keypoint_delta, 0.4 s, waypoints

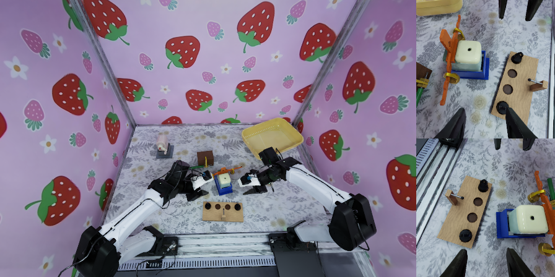R 166 759 335, -70 71 -10, -25 -11 96, 45. L -18 754 332, 69 68 25, 31 4 -95, 46. Camera 911, 0 77 64, 100 0 0

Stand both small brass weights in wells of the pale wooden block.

R510439586516498471507512479 L491475574501502494496505502
